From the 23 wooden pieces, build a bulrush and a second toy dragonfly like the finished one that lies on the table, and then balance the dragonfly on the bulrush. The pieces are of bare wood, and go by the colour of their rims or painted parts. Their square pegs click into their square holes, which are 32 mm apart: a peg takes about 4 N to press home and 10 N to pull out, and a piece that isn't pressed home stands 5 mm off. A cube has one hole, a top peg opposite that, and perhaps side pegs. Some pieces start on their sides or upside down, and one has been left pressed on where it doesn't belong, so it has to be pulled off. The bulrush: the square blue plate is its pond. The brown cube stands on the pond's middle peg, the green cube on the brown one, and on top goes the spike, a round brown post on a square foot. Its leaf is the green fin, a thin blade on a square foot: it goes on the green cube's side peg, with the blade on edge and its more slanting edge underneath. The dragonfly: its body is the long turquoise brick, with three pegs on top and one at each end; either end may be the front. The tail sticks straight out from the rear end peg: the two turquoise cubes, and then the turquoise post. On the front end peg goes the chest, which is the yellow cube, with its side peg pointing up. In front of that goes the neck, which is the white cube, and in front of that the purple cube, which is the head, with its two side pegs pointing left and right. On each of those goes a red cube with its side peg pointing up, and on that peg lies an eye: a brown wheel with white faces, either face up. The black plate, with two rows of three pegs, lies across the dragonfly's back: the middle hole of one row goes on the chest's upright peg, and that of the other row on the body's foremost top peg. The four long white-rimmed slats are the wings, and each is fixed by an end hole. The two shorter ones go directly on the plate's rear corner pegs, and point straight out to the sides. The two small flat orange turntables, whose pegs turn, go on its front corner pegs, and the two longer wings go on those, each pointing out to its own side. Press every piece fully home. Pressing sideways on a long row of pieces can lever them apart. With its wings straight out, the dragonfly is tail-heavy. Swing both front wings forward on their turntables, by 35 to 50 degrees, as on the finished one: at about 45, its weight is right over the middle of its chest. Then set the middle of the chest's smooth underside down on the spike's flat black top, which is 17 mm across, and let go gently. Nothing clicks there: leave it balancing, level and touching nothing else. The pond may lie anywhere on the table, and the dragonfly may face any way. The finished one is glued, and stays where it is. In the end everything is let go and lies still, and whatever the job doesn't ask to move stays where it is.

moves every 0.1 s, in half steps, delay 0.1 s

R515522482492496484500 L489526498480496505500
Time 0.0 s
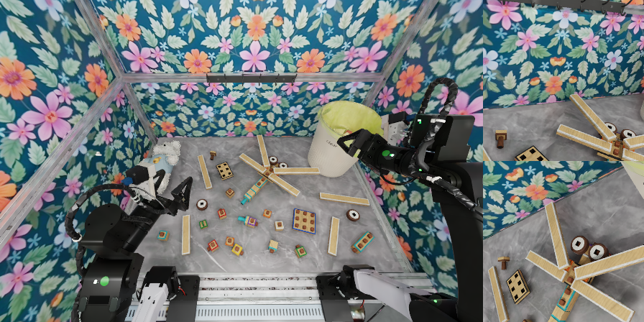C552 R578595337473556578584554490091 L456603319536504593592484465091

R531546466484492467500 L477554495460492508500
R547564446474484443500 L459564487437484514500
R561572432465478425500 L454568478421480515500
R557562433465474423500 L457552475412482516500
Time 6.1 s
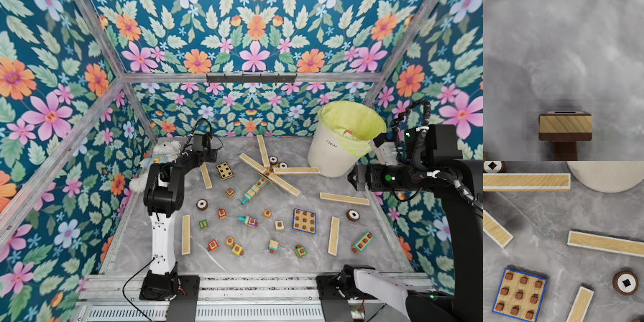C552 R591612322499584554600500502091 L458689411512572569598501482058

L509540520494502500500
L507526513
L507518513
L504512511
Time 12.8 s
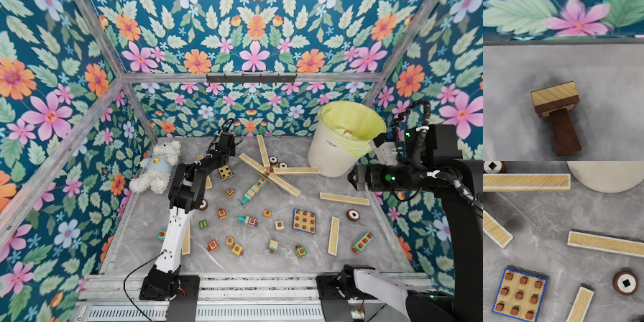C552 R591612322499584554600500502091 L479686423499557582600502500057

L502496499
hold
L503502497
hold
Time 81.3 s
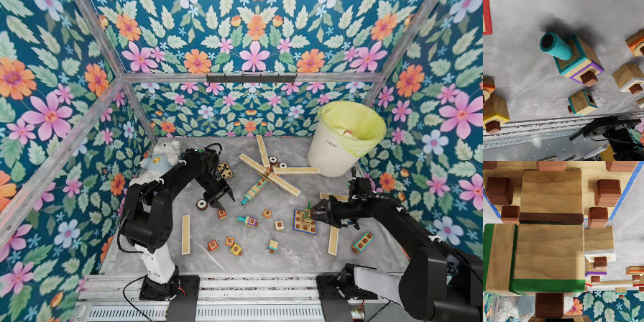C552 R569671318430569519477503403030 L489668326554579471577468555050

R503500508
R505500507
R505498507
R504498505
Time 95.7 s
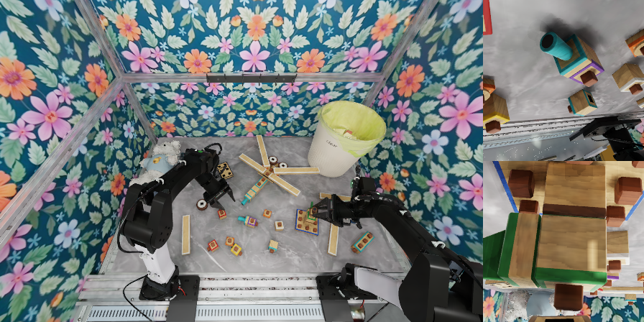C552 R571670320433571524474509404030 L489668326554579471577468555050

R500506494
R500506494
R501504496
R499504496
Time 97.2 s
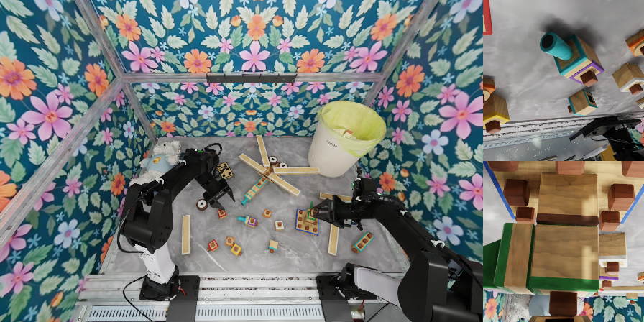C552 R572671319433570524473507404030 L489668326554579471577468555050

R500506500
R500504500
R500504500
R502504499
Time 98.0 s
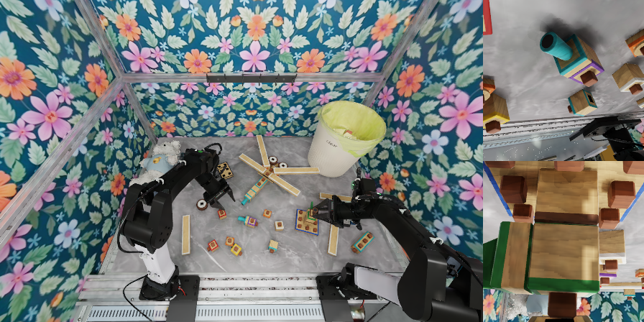C552 R571671319431569523474506404030 L489668326554579471577468555050

R502504499
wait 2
R504504499
R504506499500502500490
R504506499
R504506499
R504506499
R504506499
R504506499
R504506499
R502506499
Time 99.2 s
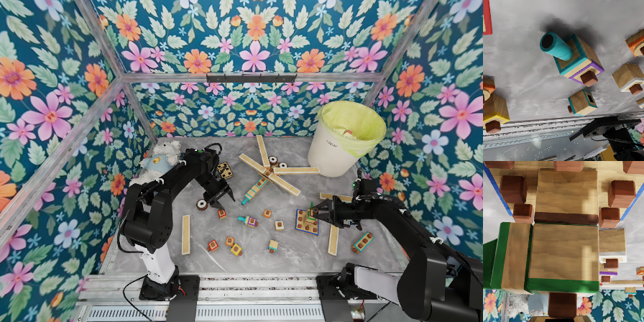C552 R572671319431568524473506404030 L489668326554579471577468555050

R502506499
R501506497
R501506497
R503506497
R503506497
R503506497
R502514495493500498490
R502524495487500498490
R502528495485500499490
R504528494484500497490
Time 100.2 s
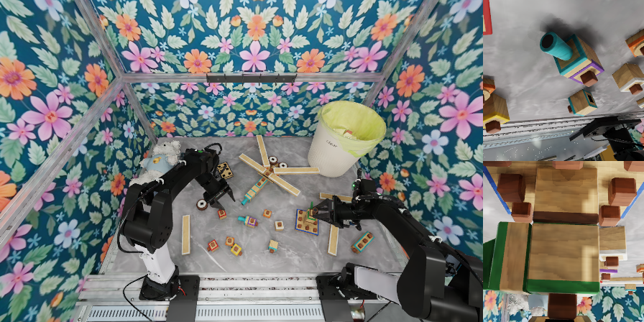C552 R571672319430567523473504404030 L489668326554579471577468555050

R503516497490500497490
R507518495493500492490
R508518497493500492490
R507518495493500492490
R508518497493500492490
R508518497493500492490
R507518495493500492490
R508518497493500492490
R508518497493500492490
R508518497493500492490
R508518497493500492490
R508518497493500492490
R508518497493500492490
R508496499501500491490
R509474501509500488490
R509476501509500488490
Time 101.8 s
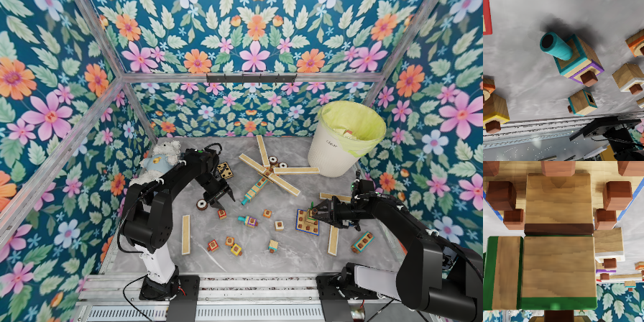C552 R571673319428566522472502404030 L489668326554579471577468555050

R505478502509500490490
R501486504507500495490
R498492505
R498492505
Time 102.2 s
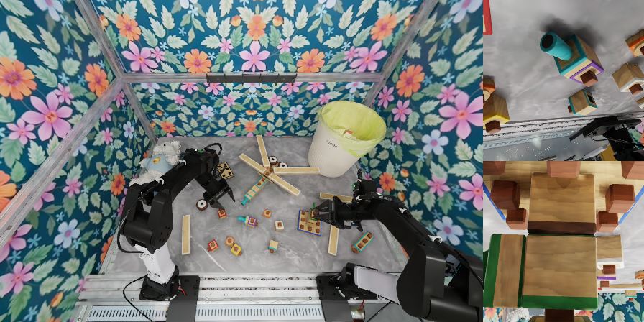C552 R572673319432570523472504404030 L489668326554579471577468555050

R498492505
R497490503
R497492503
R497490503
R497492503
R497492503
R497492503
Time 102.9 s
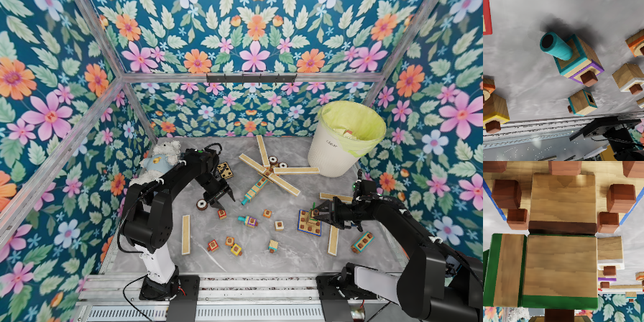C552 R573673319432570523472505404030 L489668326554579471577468555050

R497492503
R497494503
R497494503
R497494503
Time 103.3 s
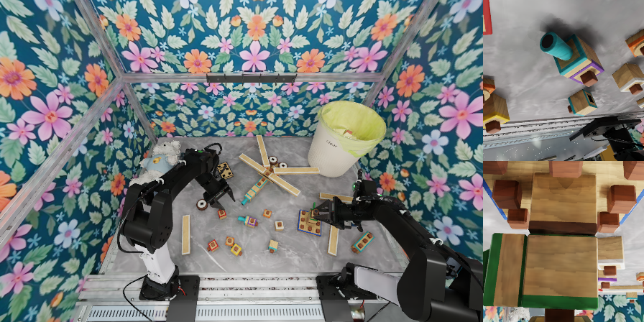C552 R572672319432570524472505404030 L489668326554579471577468555050

R499494503
R499494503
R499494503
R499494503
R499494503
R499494504
R499494504
R499490504
R501484504
R505490502501502497490
R508496499501504496490
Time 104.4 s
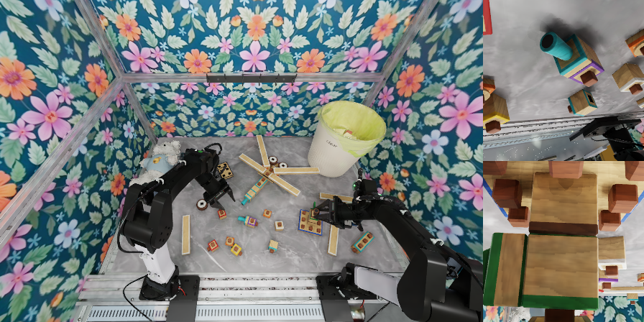C552 R573672319433571524472506404030 L489668326554579471577468555050

R506498498
R503498497
hold
R497498497
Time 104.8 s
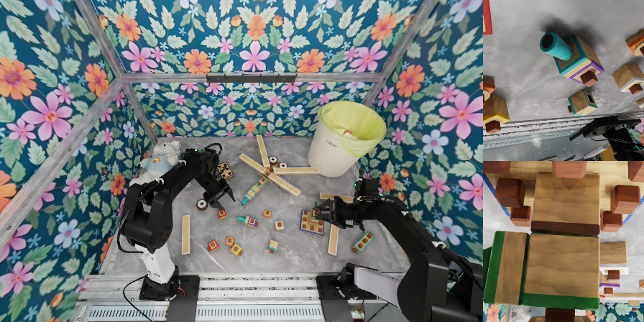C552 R574672319436572525472508404030 L489668326554579471577468555050

R497498497
R497498497
R497498497
R497498497
R497498497
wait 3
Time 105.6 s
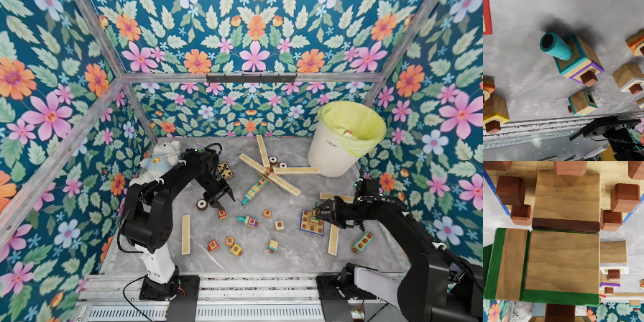C552 R574672319436572525471508405030 L489668326554579471577468555050

hold
hold
hold
hold
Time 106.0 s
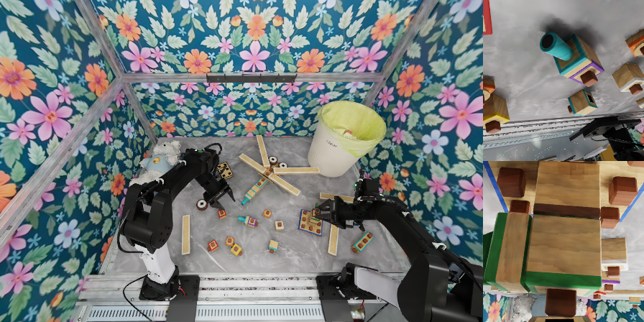C552 R573671319435572525471508404030 L489668326554579471577468555050

R499504498
R506504498501502502490
R510504499502504506490
R515502499502506506490
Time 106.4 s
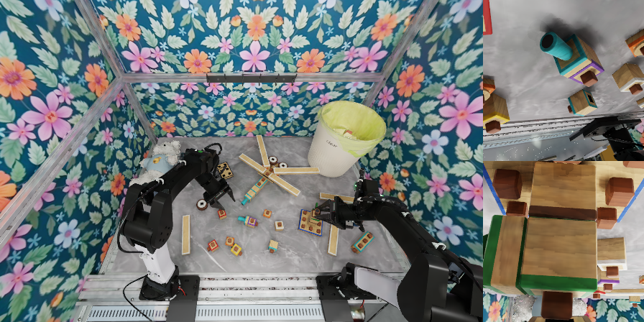C552 R574672319434571525470506405030 L489668326554579471577468555050

R513502500503506503490
R506502500
R504504501
R505502502
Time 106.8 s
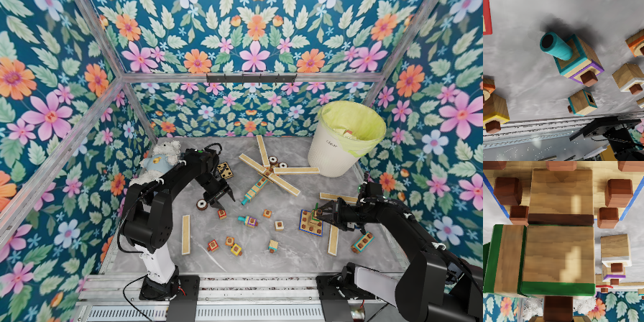C552 R575672318433569528466505406030 L489668326554579471577468555050

R505502502
R505502502
R505502502
R503502501
R503502501
R503502501
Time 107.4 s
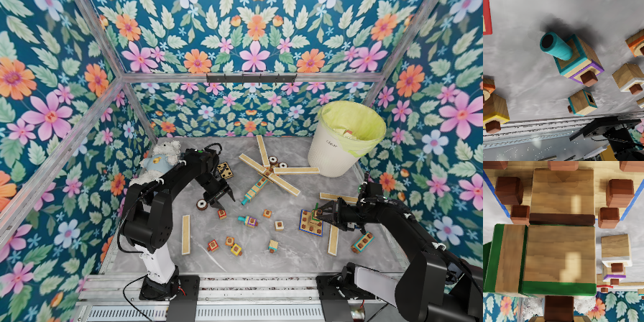C552 R575672318433569528466506406030 L489668326554579471577468555050

R503502501
hold
hold
hold
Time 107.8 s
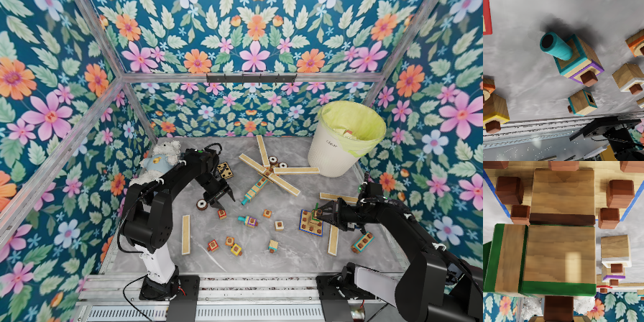C552 R575672318433569528467506406030 L489668326554579471577468555050

hold
hold
hold
hold
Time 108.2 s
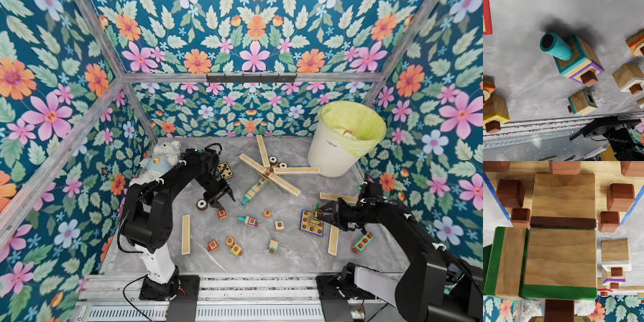C552 R576672318434570528467506406030 L489668326554579471577468555050

R503500501
R505502502501498502490
R504502501
hold
hold
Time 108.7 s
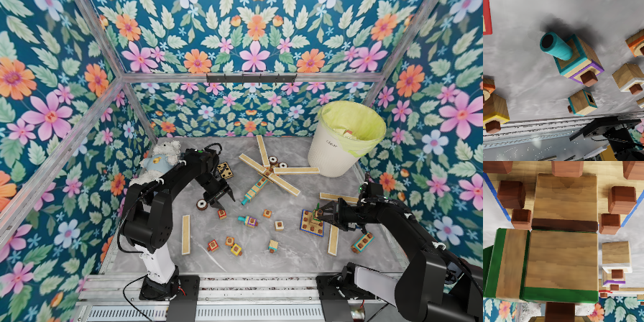C552 R576672318434570528467507406030 L489668326554579471577468555050

hold
hold
hold
hold
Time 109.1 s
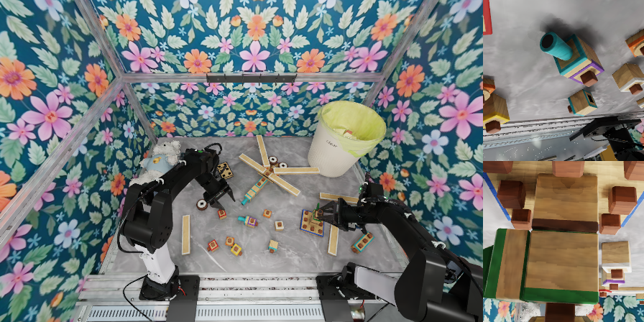C552 R576673318434569528467507406030 L489668326554579471577468555050

hold
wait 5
R504498501
R508498499
R506498500
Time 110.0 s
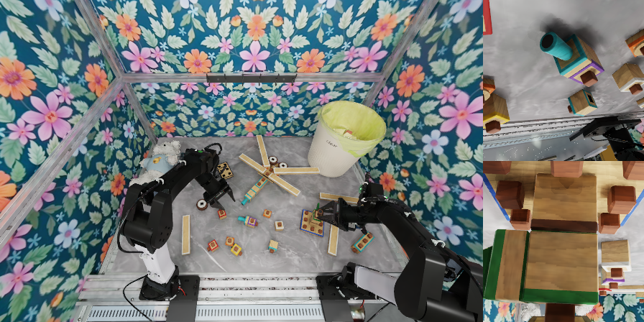C552 R576673318433569528467506406030 L489668326554579471577468555050

R506498500
hold
hold
hold
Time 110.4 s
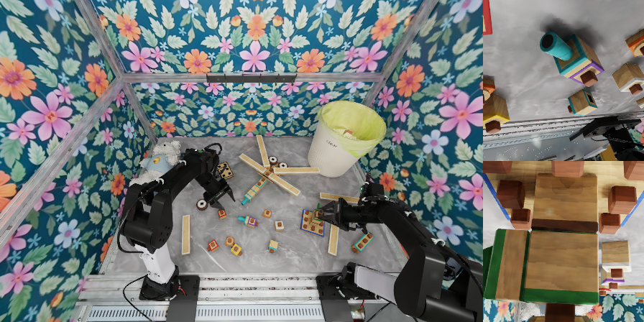C552 R577673318433569528468507406030 L489668326554579471577468555050

hold
hold
hold
hold
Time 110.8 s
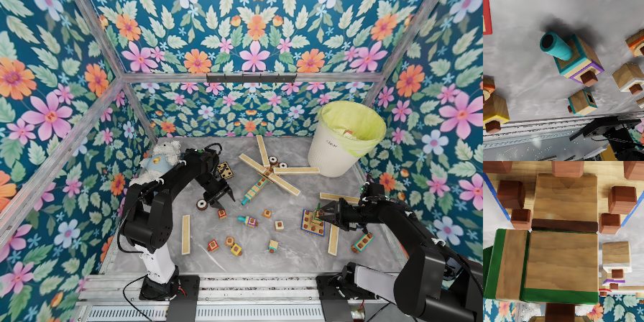C552 R577673318434569528467507406030 L489668326554579471577468555050

hold
hold
R502498499
R506498500
R504498501
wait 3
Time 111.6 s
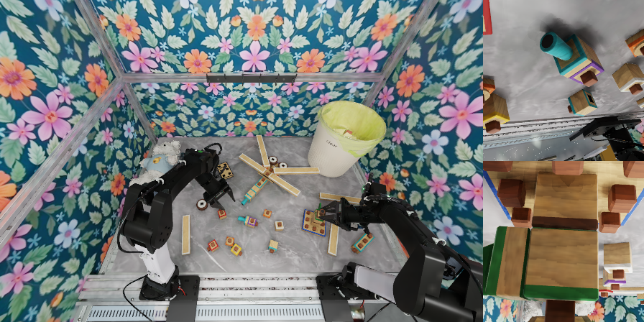C552 R578672318434570528467507406030 L489668326554579471577468555050

R502500499
R506500500
R506500500
hold
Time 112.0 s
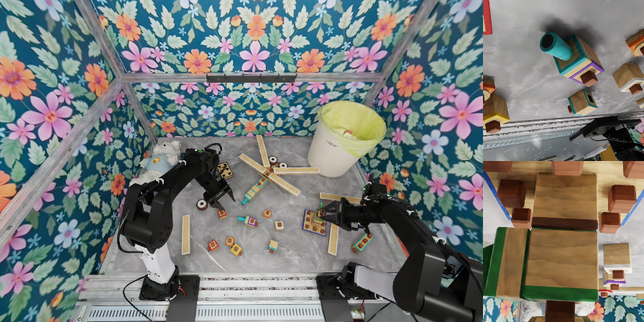C552 R579672319434569528467507406030 L489668326554579471577468555050

hold
hold
hold
R502500499
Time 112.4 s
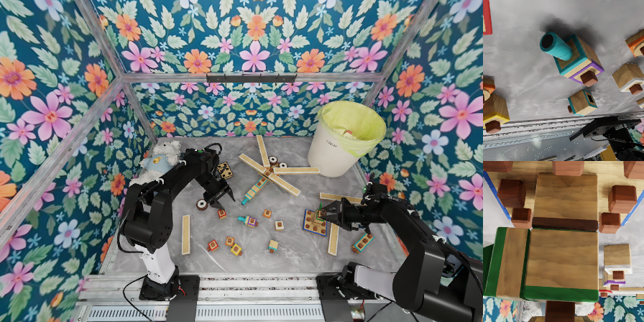C552 R579672319434569528468507406030 L489668326554579471577468555050

R506500500498502501490
R506500500
hold
hold
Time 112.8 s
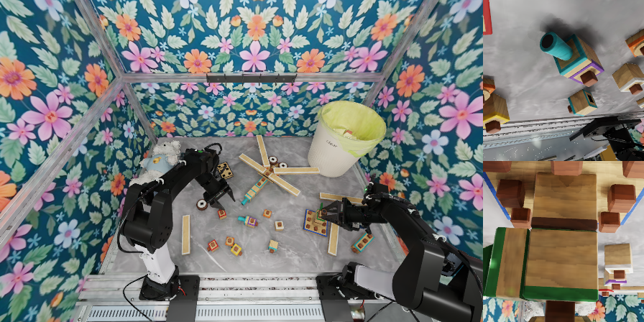C552 R580672319434569528467507406030 L489668326554579471577468555050

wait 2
R504500499
R506500500
R506500500
R504502499
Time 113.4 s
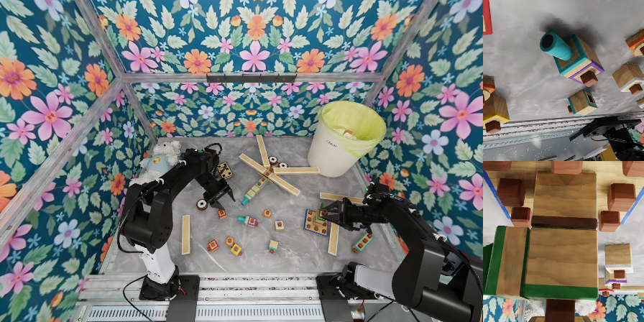C552 R581672319434569528467506406030 L489668326554579471577468555050

hold
hold
hold
R499504498499498503490
